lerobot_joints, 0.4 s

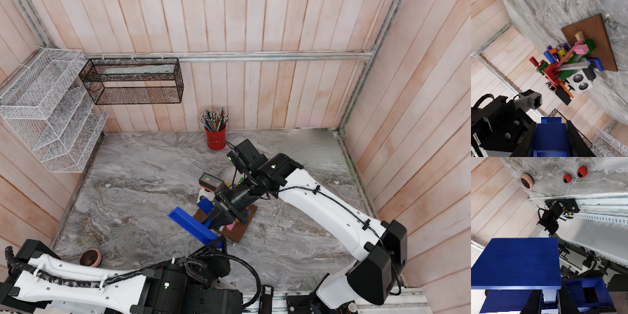R joints 42 84 85 -61 -52 79, 156 9 273, -33 78 -53, -53 -62 -58, 13. L joints -98 83 75 -59 -61 64, 112 -14 247, 83 -29 -47, -12 74 -67, 29. Camera -115 -55 858, 63 -1 -77, -3 -100 -1
{"right_j1.pos": 42.0, "right_j2.pos": 83.6, "right_j3.pos": 85.1, "right_j4.pos": -60.6, "right_j5.pos": -52.2, "right_j6.pos": 78.7, "right_grip.pos": 12, "left_j1.pos": -97.6, "left_j2.pos": 83.1, "left_j3.pos": 75.0, "left_j4.pos": -58.8, "left_j5.pos": -60.6, "left_j6.pos": 64.1, "left_grip.pos": 27}

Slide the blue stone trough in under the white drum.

{"right_j1.pos": 40.5, "right_j2.pos": 83.6, "right_j3.pos": 87.0, "right_j4.pos": -66.1, "right_j5.pos": -53.1, "right_j6.pos": 74.8, "right_grip.pos": 26, "left_j1.pos": -97.6, "left_j2.pos": 83.3, "left_j3.pos": 74.9, "left_j4.pos": -58.6, "left_j5.pos": -60.7, "left_j6.pos": 63.6, "left_grip.pos": 12}
